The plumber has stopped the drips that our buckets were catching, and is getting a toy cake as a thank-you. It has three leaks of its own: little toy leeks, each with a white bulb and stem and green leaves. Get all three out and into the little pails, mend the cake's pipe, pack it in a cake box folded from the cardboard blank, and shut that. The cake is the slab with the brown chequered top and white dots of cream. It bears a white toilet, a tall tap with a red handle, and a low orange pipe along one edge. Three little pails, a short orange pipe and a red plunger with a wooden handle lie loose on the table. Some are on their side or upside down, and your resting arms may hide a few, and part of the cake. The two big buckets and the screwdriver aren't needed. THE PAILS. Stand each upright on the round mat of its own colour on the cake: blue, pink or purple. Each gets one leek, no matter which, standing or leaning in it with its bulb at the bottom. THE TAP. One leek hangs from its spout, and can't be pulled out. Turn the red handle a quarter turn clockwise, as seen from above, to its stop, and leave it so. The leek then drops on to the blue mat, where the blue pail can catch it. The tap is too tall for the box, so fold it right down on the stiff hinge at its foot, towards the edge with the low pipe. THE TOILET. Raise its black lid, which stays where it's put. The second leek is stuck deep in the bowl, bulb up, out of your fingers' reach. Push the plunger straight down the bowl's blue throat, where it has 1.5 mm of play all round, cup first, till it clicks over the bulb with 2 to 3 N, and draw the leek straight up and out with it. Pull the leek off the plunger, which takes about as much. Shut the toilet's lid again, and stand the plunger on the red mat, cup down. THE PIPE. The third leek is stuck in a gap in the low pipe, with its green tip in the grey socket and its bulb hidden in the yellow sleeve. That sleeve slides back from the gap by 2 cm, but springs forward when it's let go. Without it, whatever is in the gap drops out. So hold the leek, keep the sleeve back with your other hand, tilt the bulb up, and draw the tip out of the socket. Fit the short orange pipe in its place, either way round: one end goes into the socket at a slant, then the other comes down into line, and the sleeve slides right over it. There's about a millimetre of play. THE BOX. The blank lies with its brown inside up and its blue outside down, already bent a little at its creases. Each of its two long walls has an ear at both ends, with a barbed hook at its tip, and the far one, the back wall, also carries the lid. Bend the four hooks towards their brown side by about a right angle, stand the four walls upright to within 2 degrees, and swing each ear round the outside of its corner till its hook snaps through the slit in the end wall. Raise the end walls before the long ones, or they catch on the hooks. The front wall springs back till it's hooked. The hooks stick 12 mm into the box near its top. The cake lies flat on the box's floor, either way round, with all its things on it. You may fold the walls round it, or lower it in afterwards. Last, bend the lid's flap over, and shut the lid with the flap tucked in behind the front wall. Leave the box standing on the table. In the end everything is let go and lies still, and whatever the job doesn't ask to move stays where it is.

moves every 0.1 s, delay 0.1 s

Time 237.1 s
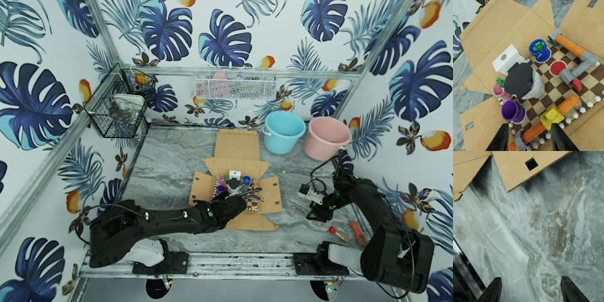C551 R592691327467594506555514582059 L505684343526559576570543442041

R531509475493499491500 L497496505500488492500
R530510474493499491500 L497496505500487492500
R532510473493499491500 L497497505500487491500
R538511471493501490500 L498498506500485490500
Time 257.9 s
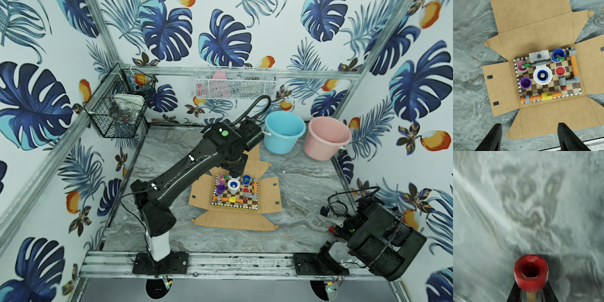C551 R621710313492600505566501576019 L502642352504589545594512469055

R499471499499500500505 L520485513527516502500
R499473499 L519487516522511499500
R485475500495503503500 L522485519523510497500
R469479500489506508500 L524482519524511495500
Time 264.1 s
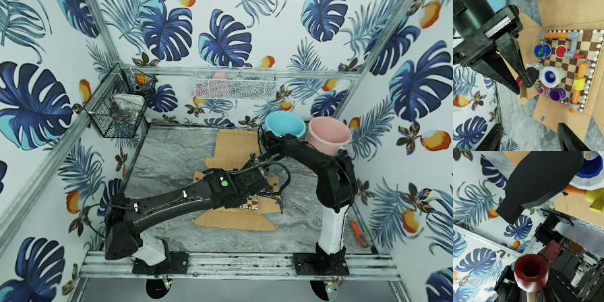C551 R514665357413535465550559437019 L511653342517573566496568427055

R498505499 L505497501501500497500
R498505499 L505497501501500497500
R498505499 L504497501501500497500
R498505499 L504497501501500497500
R498505499 L504497501501500497500
R498505499 L504497501501500497500
R499505499 L504497501501500497500
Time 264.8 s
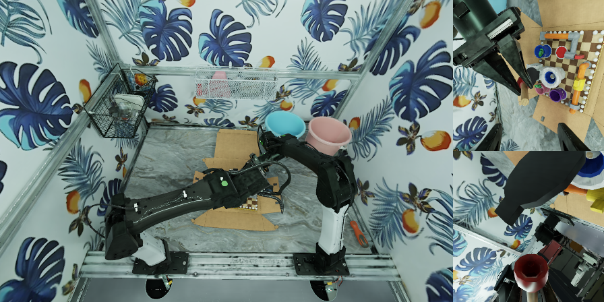C551 R514666357413534464550559437019 L511653343518573566496568427055

R500503500 L504497501
L503498501
hold
hold
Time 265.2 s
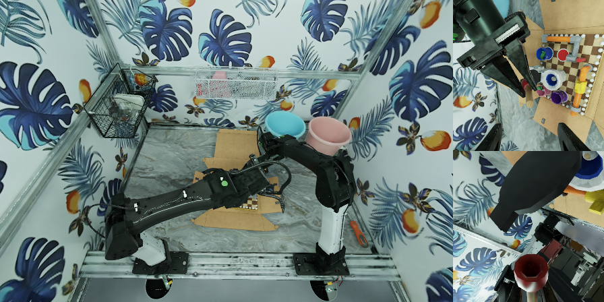C551 R514666356413534464550559436019 L512652343519572567498569427055

hold
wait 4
L501508506501499500495
L503515512502499501495
L503519514502499502490
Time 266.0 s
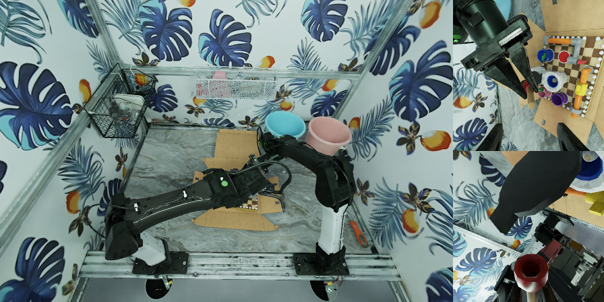C551 R514667357413534464550559437019 L513653343520571568499569428051

L503519515502499502491
L502516515502499502494
L502514514
L501511511
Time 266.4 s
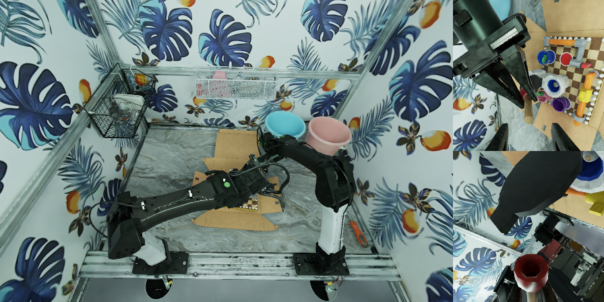C551 R514667357413534464550559437019 L514657347520570569499570429042

L501511510
L501512509
L500513509
L500514509
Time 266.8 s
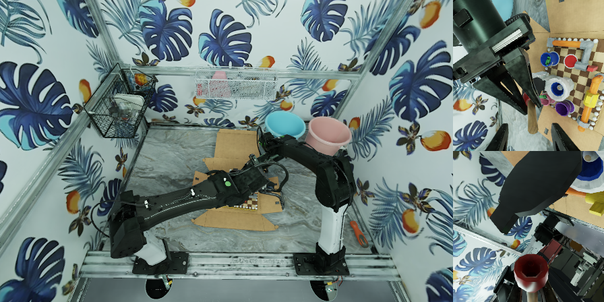C551 R514667357413534464550559437019 L515658349520569570499571430042

L500513508
L500511506
L499510504
L498509503
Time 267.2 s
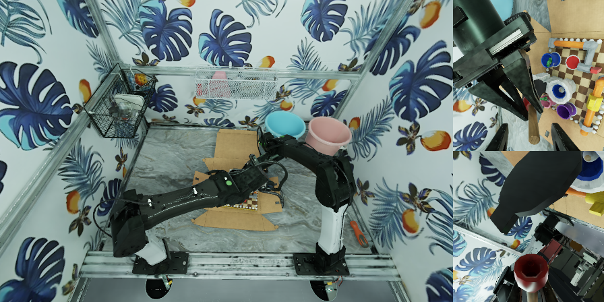C551 R514667357413534464550559437019 L515659351520569570499571430042

L497509503499500503500
L497509503499500503500
L497509503499500503500
L497509502499500503500
L497509502499500503500
L497509502499499503500
L497509502499499503500
L497509502499499503500
L497509502499499503500
L497508502
L497507502
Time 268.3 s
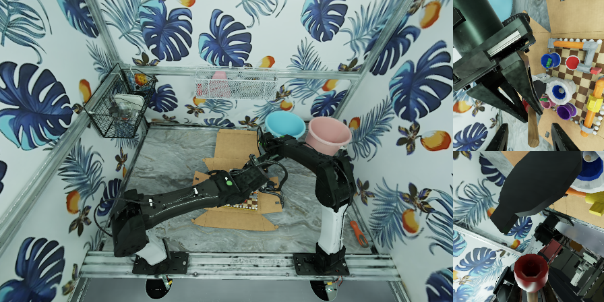C551 R514667357413534464550559437019 L516660351519569570499571430042

L497505502
L496504502
L496504502
L497504501
L497503501
L497503501
L497503501
L497503501
L497503501
L497503501
L498502501
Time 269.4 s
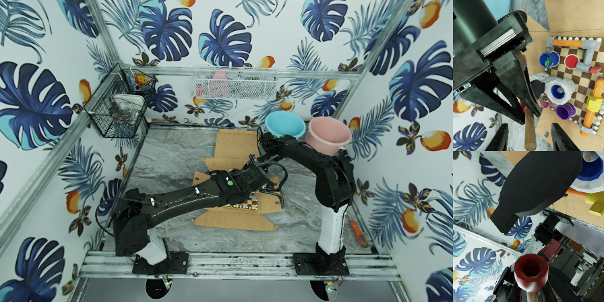C551 R514667357413534464550559437019 L515661351518570569498571429042

L498502501
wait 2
L499500500500500500495
L499500500500500500495
L499500500500500500490
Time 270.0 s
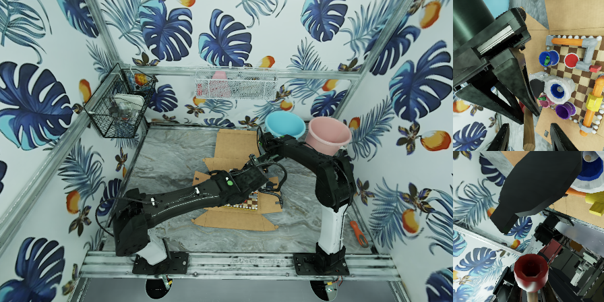C551 R514667357413534464550559437019 L515662351518570569498570429038

L500500500500500500490
L500499500500500500490
L500499500500500500490
L500499500500500500490
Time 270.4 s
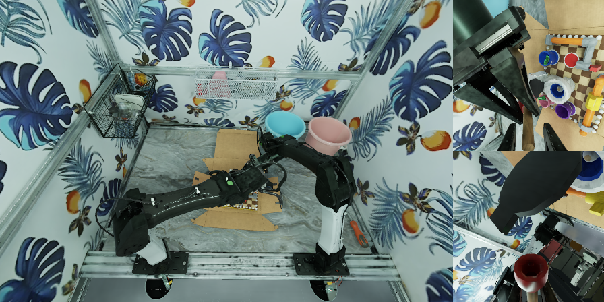C551 R514667357413534464550559437019 L515662351518570569498570429023

L500499500500500500490
L500499500500500500490
L500499500500500500492
L500500499500501500494
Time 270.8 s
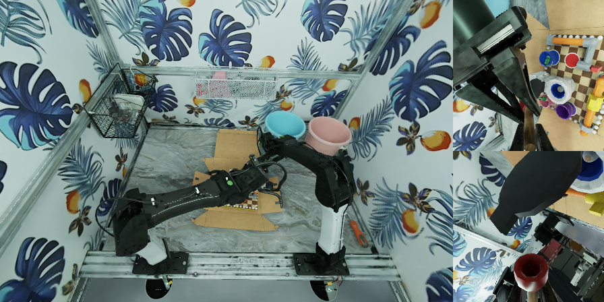C551 R514667357413534464550559437018 L515662351518570569498571429011

L500500499500501500495
L500500499500501500495
L500500499500501500495
L500500499500501500505
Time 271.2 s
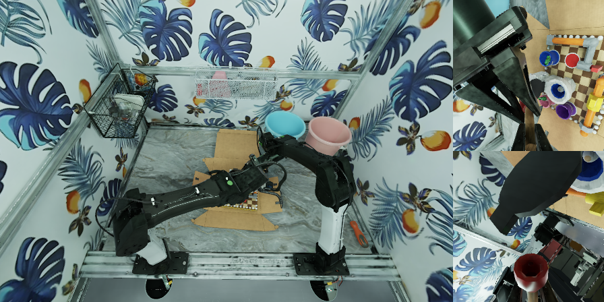C551 R514667357413534464550559437018 L515662351518570569498571429010

hold
hold
hold
R500499500500500500516 L500500499499500500490
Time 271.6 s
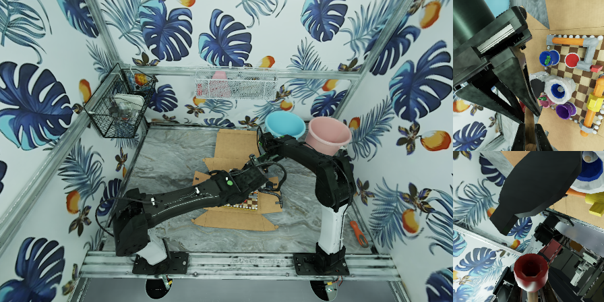C551 R514667357413534464550559437018 L515662351518570569498571429010

R500499499500500500516
R500499499500500500510
hold
hold
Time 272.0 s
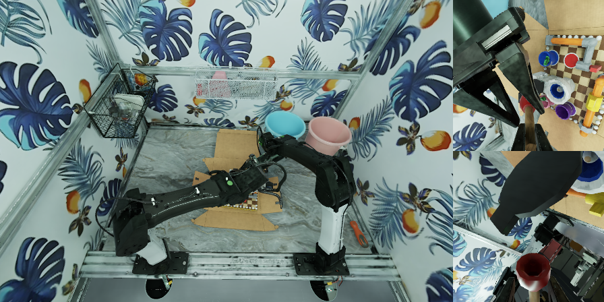C551 R514667357413534464550559437033 L515662351518570569498570429010

L500498500
L500497501
L501497501
L501497501
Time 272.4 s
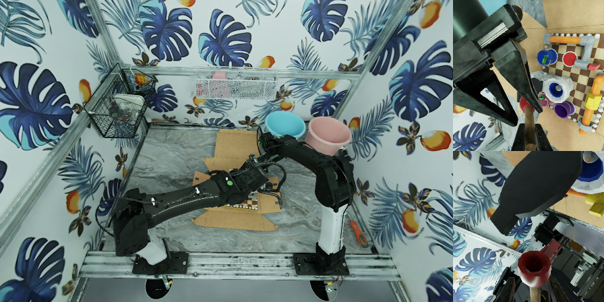C551 R514667357413534464550560437033 L514662351517571568497570428010

L501496501
L502496501
L502496501
R513495504 L502496501
R526490509 L502496501
R533487512 L502496502
R540493510504498497500 L502496502
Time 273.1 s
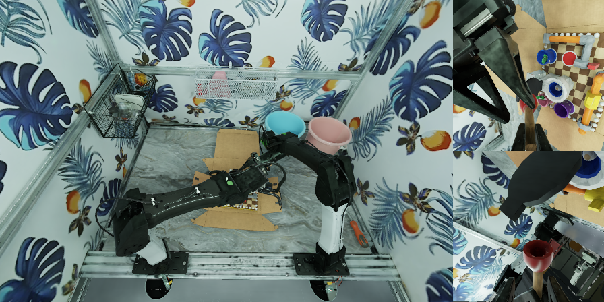C551 R519663361412534466548562438033 L514663351517571568497570428010

R543499502506496494500 L502496501
R535503496506494492500 L502496501
R534507492510493489500 L500501505493498498491
R534512491514492486500 L499507510485497498491
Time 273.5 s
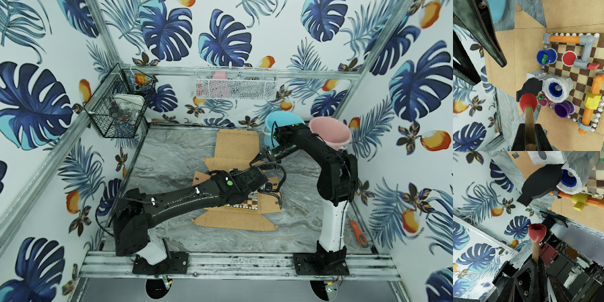C551 R529660364413538468550565443033 L514662351517571568497569428010

R538514490518491484500 L498512513479495498491
R541510489522491483500 L498519510475495499491
R542506489524491482500 L497523505472497500491
R542506490525491482500 L497523502471497499491
